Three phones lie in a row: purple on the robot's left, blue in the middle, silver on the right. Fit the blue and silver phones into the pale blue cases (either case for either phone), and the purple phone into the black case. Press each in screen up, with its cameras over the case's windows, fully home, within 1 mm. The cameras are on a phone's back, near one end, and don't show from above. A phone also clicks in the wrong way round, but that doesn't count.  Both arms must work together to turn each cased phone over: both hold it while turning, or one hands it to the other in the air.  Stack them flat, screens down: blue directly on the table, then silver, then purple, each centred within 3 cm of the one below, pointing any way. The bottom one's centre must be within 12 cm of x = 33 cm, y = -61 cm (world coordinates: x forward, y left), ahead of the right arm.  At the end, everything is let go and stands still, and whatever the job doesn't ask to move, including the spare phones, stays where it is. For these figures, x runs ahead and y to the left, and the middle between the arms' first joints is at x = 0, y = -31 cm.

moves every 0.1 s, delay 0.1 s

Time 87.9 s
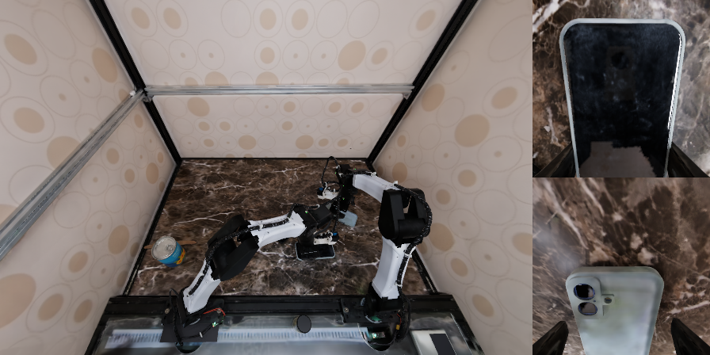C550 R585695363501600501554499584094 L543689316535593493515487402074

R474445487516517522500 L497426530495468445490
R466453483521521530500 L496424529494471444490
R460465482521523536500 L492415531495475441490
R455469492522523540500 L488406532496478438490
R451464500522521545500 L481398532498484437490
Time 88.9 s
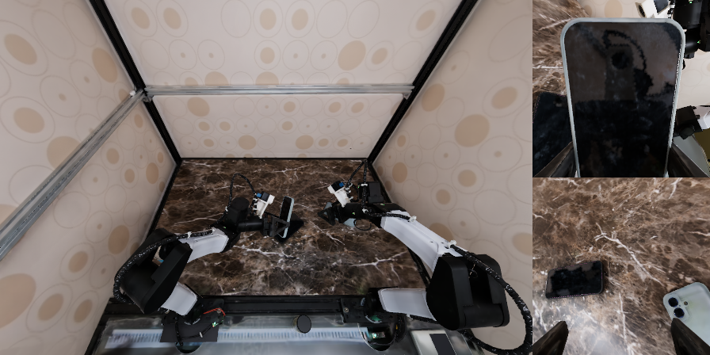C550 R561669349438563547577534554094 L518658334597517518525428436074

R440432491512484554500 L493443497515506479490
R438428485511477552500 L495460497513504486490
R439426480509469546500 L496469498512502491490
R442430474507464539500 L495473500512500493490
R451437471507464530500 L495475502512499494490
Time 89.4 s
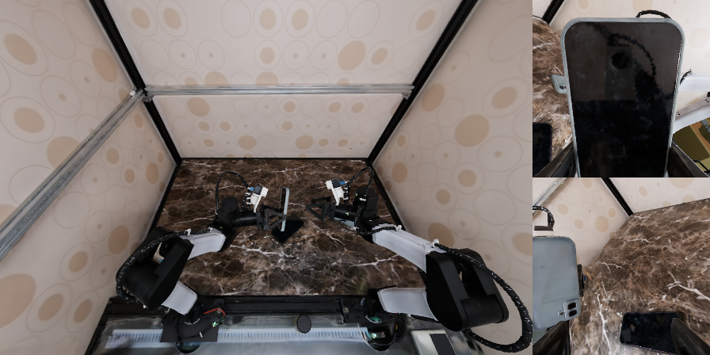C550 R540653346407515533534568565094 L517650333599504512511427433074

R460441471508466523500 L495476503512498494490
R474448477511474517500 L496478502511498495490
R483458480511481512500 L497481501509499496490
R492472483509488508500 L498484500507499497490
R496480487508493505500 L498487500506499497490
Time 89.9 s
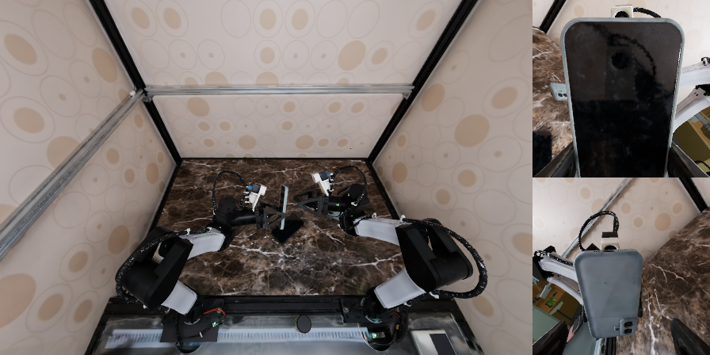C550 R529641341400496504500571570094 L516647333599500513510430429074

R497486491507496503500 L499491500504499498490
R498490493507497502500 L500496500
R498492495506498502500
R498492495506498502500
R498493496506499502500
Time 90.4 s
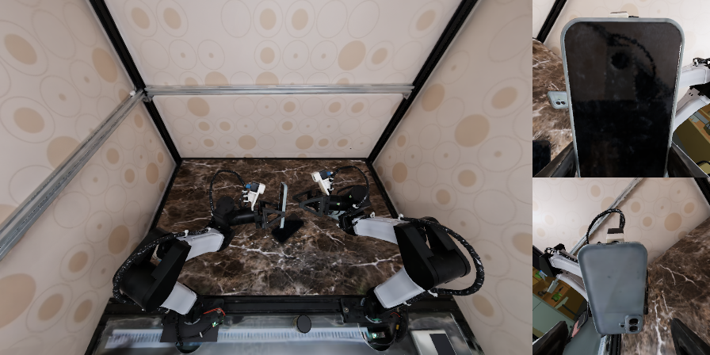C550 R529638339400493500495569573094 L516644333599497513508434426074

R499496498504499501500
hold
hold
hold
hold
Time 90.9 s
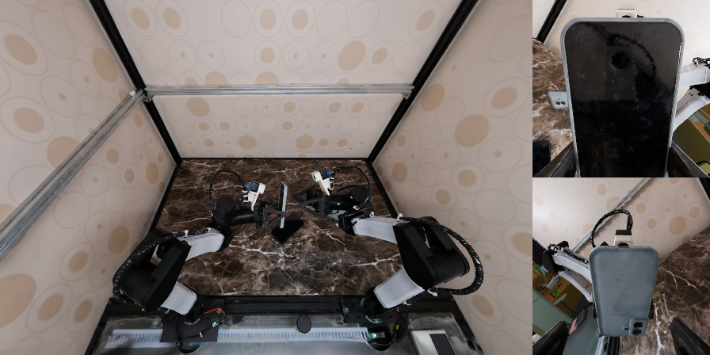C550 R528637338400492498493565575094 L516644333599497513508434426074

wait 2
R492501504498503500500
R485501508496505500500
R477501509496505500500
R474499510497506500500
R477500510498506499500
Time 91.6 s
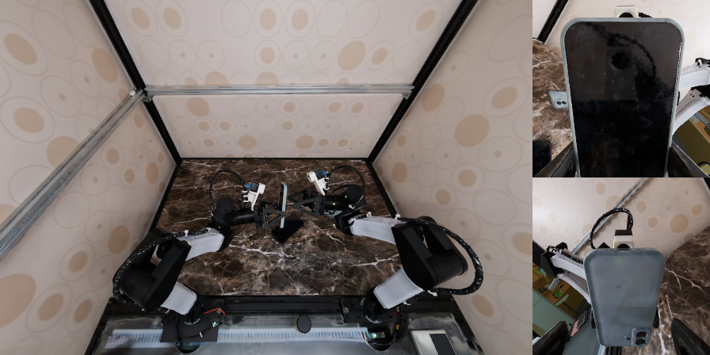C550 R522636338400492498493567574094 L516644333599497514508433426074

R480501511498506499500
R486501507500504499500
R490500503503502500500
R494500502
R497500503
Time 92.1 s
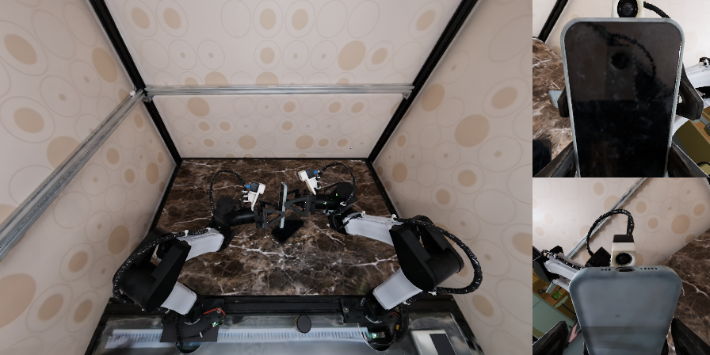C550 R516636338400492498493567574094 L516644333599497514509433426074

R499499504
R499499504
R499499504
R499499504
R499499503
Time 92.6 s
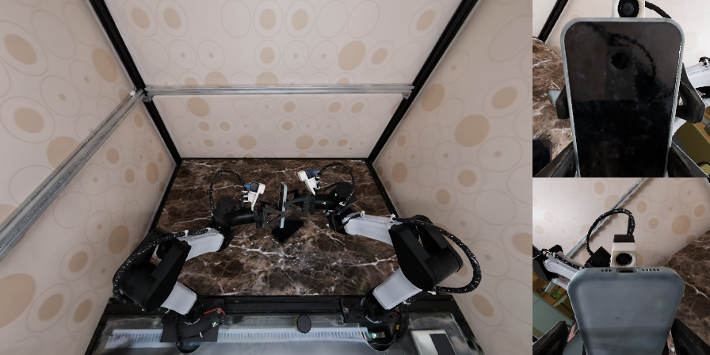C550 R516636339400492499494566575094 L516644333599497514509433426074

R499500502
hold
hold
hold
hold
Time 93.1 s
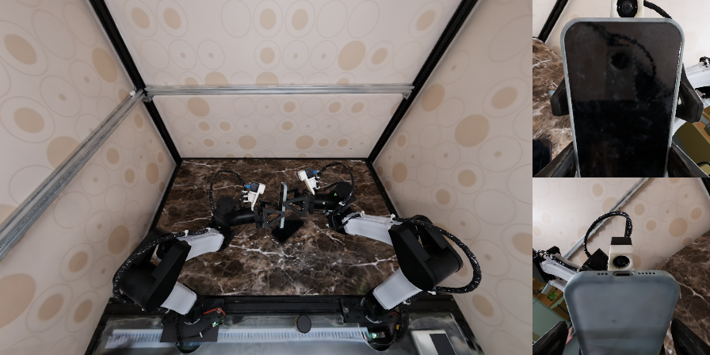C550 R516636339400492501495566575094 L516644333599497514509433426074

hold
R500499499500499500460
R500499499500499500460
R500499499500499500460
R501499498500499500460
R501499498500499500460
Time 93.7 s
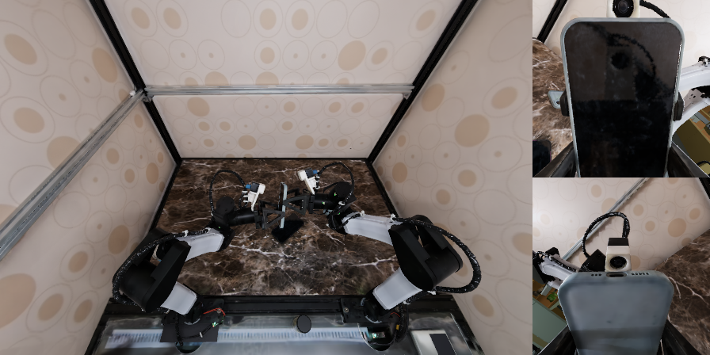C550 R516636340400492501496566575074 L516644333599497514508434426074

R501499498500499500460
R501499498
R500499498
R501499498
R500499498
R500499498
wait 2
L500501501500500500522
L500500501500500500522
L500500501500500500519
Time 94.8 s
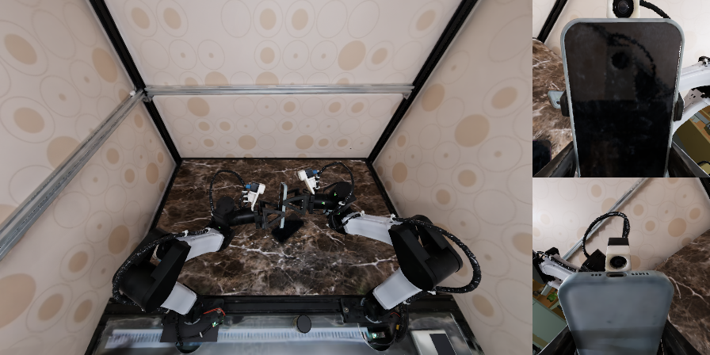C550 R516637339400493499495567574074 L516644333599497514509434426093

R501498501
R501498502
R501498502
R501498502
R501498502
R513500502 L489501498
R526502503501503500490 L477502496
R543515507503514493490 L476516498493496509500
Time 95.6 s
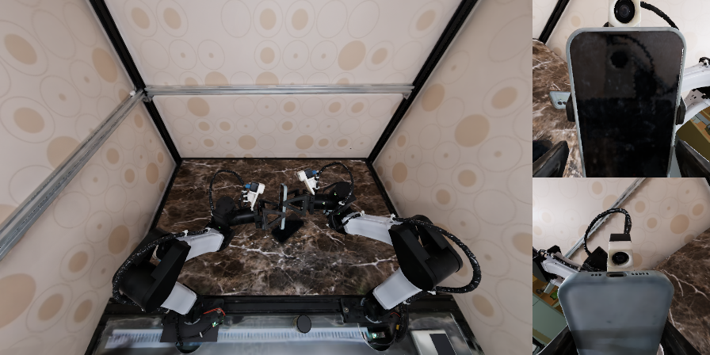C550 R517637339400493500495567574074 L515644334599497515509434426094

R556528511504525485490 L483530497487492517500
R560538513506532476490 L500545499481490529500
R561549519505535469490 L510563505477488539500
R560564522501532460490 L516571508477490548500
R561574521496528453490 L513574507479492553500
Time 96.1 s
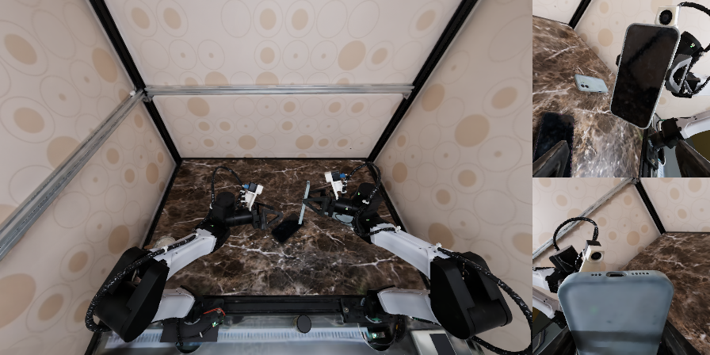C550 R541642345409512539539555574074 L515651336594525525535431437094

R561575517492519448490 L506577505482497557500
R561564513491511445490 L500580500483501559500
R560556509489501445490 L494575495485506560500
R559557505485495445490 L491568492487510559500
R558559499479487447490 L488561489489515558500
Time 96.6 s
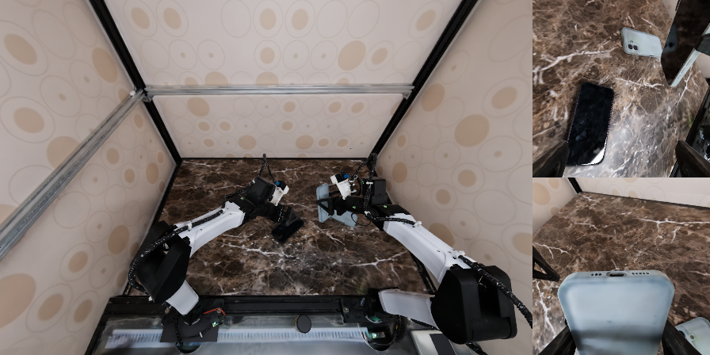C550 R563661356445564553579521558074 L525670342561577517570458443094

R558556495476482449490 L485557487489518557500
R556550493473476454490 L481550485489519552500
R554546491470473458490 L477543484489518548500
R548540487470473465490 L472533482490514539500
R542534483470475470490 L472524481491511531500
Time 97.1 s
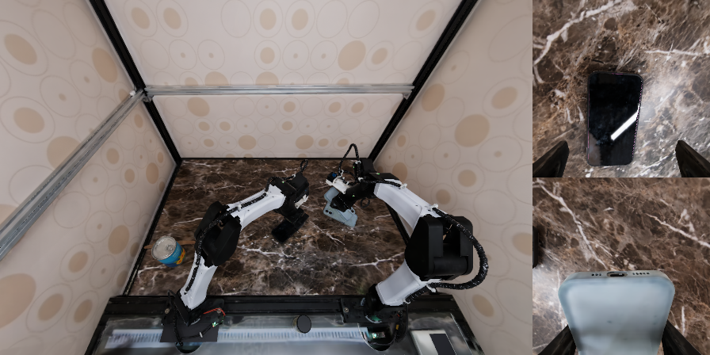C550 R582677364483595525569493572074 L530684344517598506570492429094

R532525477474480478490 L471516481491507523500
R524518477478484484490 L476511484492504516500
R515512476483490491490 L480510486493502512500
R509509477486493495490 L483510487494501510500
R505507479488496498490 L485510488494501509500
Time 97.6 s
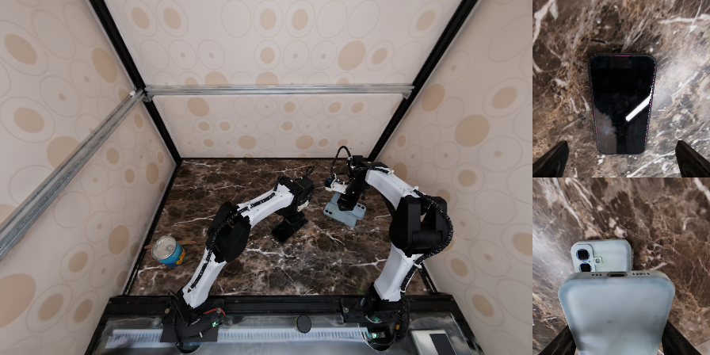C550 R590682363500600509556492583074 L527686343505600503566499425094

R503507481489497499490 L486510488494501509500
R502507482490497500490 L488509489494500508500
R502507483490498500490 L491507491496500506500
R501507484491498500490 L494502494497500503500
R501505487493499500490 L497499496
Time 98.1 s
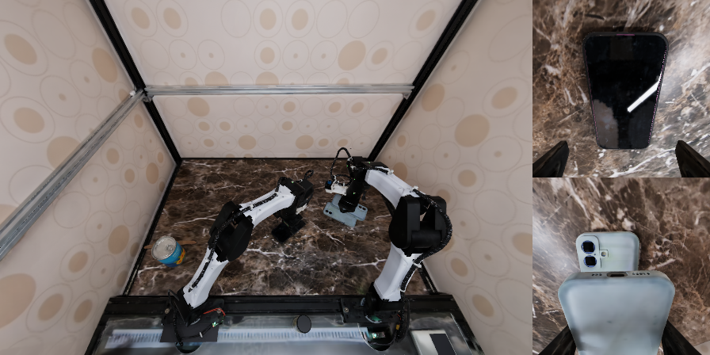C550 R590683361501600504554496584074 L524688340498600499566500425094

R500502491496499500490 L499499498
R500500495
R500500497
hold
hold
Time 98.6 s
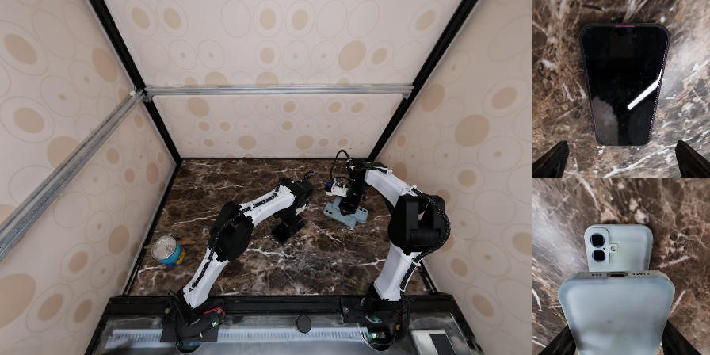C550 R591684359501600500553499585074 L523688340497600498566500425094

hold
L504506503502500498500
L507513505503500497500
L506523505503500497500
L505529503
L505527502
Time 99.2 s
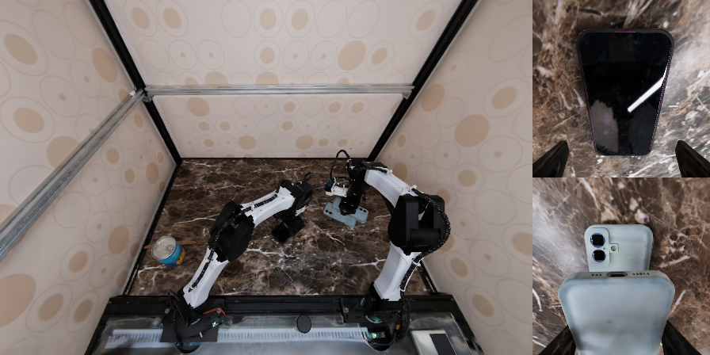C550 R591684359501600500553499585074 L524693340498600499566500425094

L506523503
L503519501500500500500
L498519497498500502500
L496516496498500503500
L496513496
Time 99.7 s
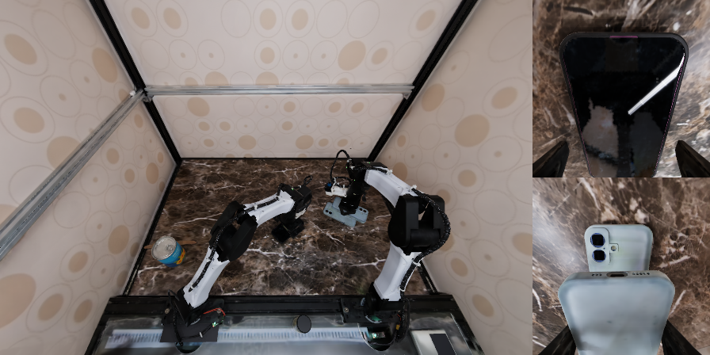C550 R591684359501600500553499585074 L524698340499600499566500425094

L498510497
L498509498
L498509498
L498509498
L498508499
L499506500
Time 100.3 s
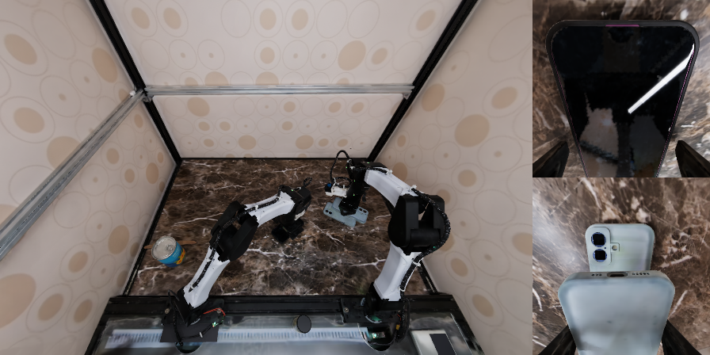C550 R591684359501600500553500585074 L524699339498600498566500425094

L500503501
hold
hold
hold
hold
R495506507502501500490 L499500500500500500460
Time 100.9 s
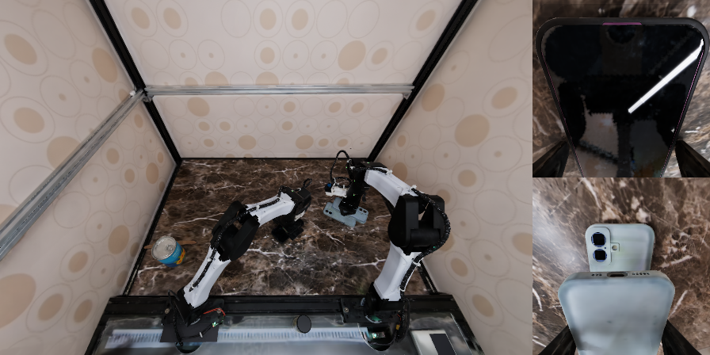C550 R591684359501600500553500585074 L524700339497600499566501425094

R490512514503501500490 L499500500500500500460
R485521516503500500490 L500500500500500500460
R482530516 L499500500500500500460
R484533511 L499487500500500500460
R490531507 L499475500500500500460
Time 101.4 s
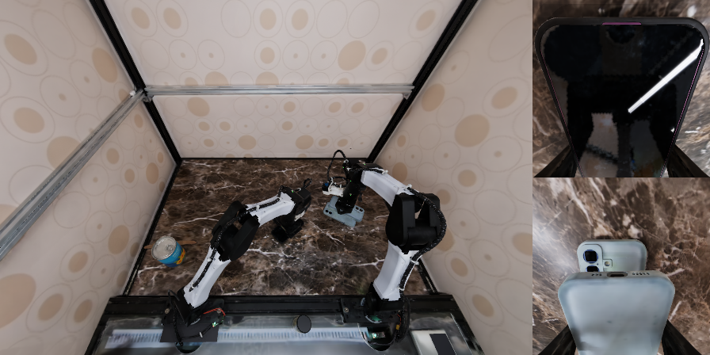C550 R588687362501600503553497585074 L524700339497600499566501424074

R495524501498501500490 L498460499502499488490
R497520498497501500490 L499447500504497476490
R497516497496501500490 L500443500508497461490
R497514498496501500490 L507438508512496449490
R497512499 L515442515517499442490
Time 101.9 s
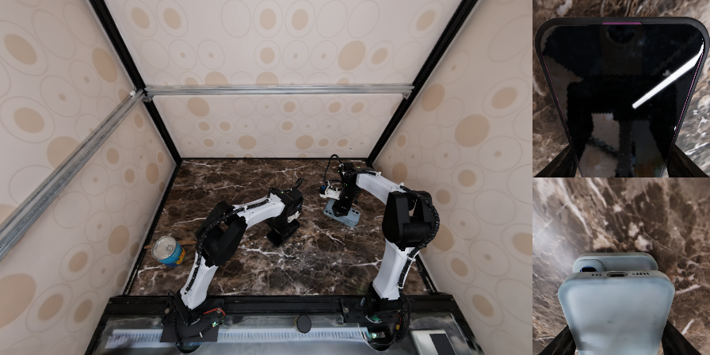C550 R587693362501600502553498585074 L516693333515599498568488428074

R497511499 L524446518520502439490
R498510499498500500522 L529445519524508438490
R498510499498500500522 L530439520528511438490
R498508500498500500520 L529429521534516438490
R498508500 L527424520539519439490
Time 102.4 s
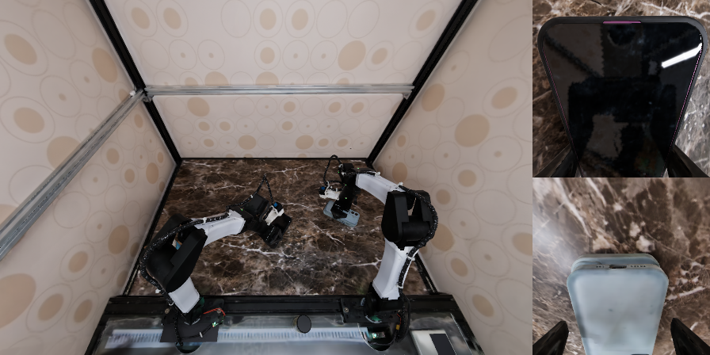C550 R587694362501600501554499584094 L513690333566574510556460427074

R498494500 L523422517544523443490
R498478501 L518420513549525447490
R490459499507502507500 L514422509551527452490
R482445495512504513500 L508425503551527457490
R468446487519506524500 L505431499546524465490
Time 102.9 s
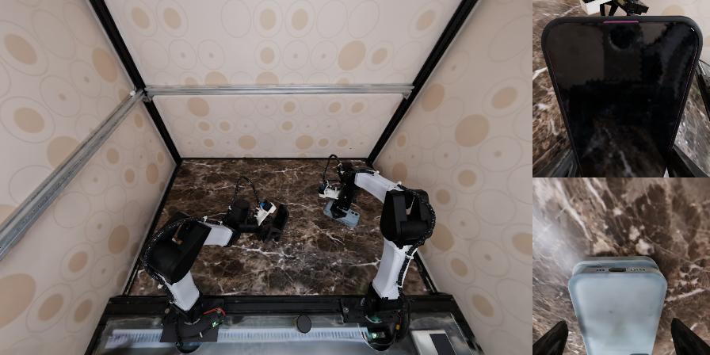C550 R585690362499600503555498584094 L516681337594530514524466409074

R457452483525508533500 L503436495541520471490
R449463483526507540500 L502445493532515479490
R444466492528505544500 L501455493524511486490
R440462500530501547500 L500464495518507490490
R439457501531498549500 L499471497515505492490
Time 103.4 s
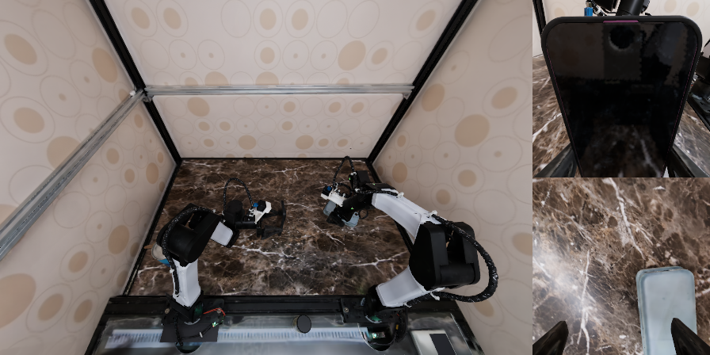C550 R570680349462588527563503578094 L517671336600509505506486401074

R437451501530492550500 L499473499513504493490
R435445499529486550500 L499476499512504494490
R434441496528479549500 L499479500510503495490
R435438491528474547500 L500482501509502496490
R438436486527469543500 L501485502507501497490
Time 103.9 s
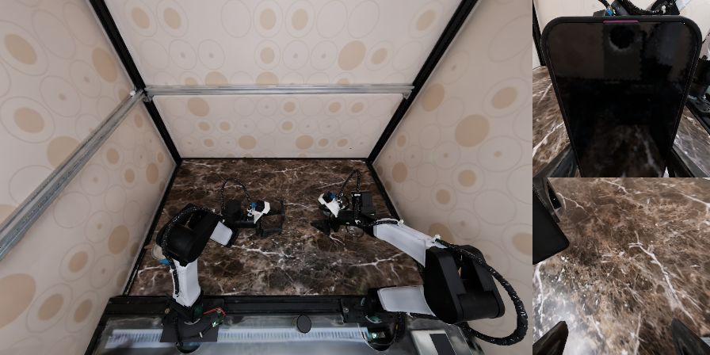C550 R549673343420548537550516585094 L516668335600504502502492400074

R441438482525465539500 L501487503505500498490
R450444481523466532500 L501491503503499498490
R460449479522468526500 L500494502
R474456482520476520500 L500497502
R483461486518482515500 L500499502
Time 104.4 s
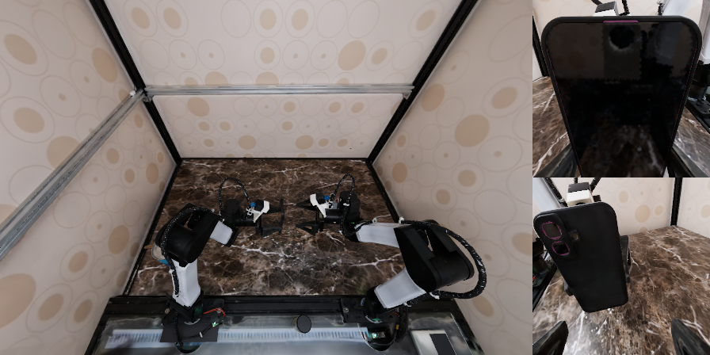C550 R530663338401511510511515598094 L517665336600502501501497400074

R491466492515488510500
R496472495513492507500
R499478497511495505500
R499484498508497503500
R499487499507498503500
